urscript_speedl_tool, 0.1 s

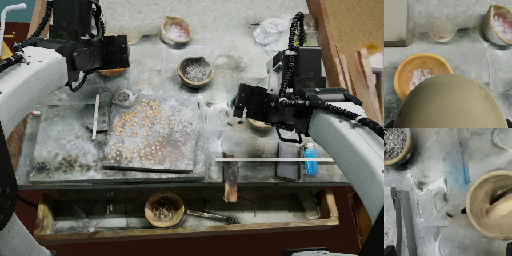R 170 593 355, -24 84 48, 95 31 -7, 93. L -161 571 484, 16 72 67, 98 -18 -4, 84. Camera 703, 5 89 45, 100 -6 0

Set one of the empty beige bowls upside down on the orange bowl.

speedl(in_tool([-0.037, 0.052, 0.009, -0.25, 0.10, -0.33]), a=5) # right
rq_move(0) # right
speedl(in_tool([-0.021, -0.030, -0.005, 0.10, -0.21, 0.25]), a=5) # left
rq_move(55) # left
